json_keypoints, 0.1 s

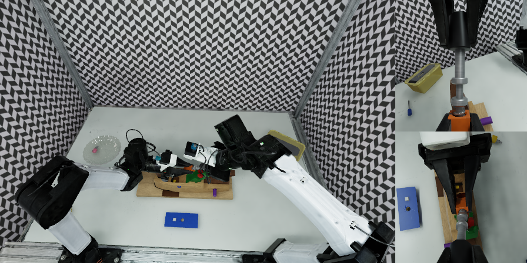R 230 -67 252, 28 53 -80, 96 -17 22, 20. L 256 -16 187, -6 -100 -4, -95 7 -30, 18. Camera -110 -51 817, 65 2 -76, 4 -100 1
{"right": {"points": [196.6, -130.7, 347.9, 211.3, -63.7, 247.5, 249.3, -70.5, 256.3]}, "left": {"points": [263.6, 103.7, 191.6, 238.4, -14.7, 181.2, 274.2, -17.3, 192.6]}}

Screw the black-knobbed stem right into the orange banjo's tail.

{"right": {"points": [197.8, -130.5, 346.5, 224.0, -60.6, 252.0, 240.1, -73.1, 249.4]}, "left": {"points": [264.0, 103.9, 191.1, 246.9, -15.1, 183.5, 266.0, -16.5, 189.5]}}
